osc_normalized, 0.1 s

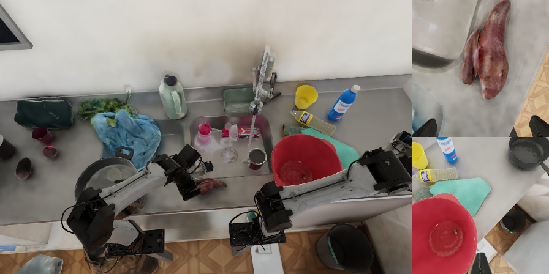R 110 -530 348, 47 -46 -76, -70 -71 0, 0. L 188 10 96, 10 -24 -97, -94 -33 -1, 93. Camera -129 -40 988, 51 -2 -86, -7 -100 -2

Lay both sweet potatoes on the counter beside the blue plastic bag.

[0.000, 0.000, 0.000, 0.000, 0.000, 0.000, 1.00, 0.000, 0.000, 0.000, 0.002, -0.003, 0.003, -0.99]
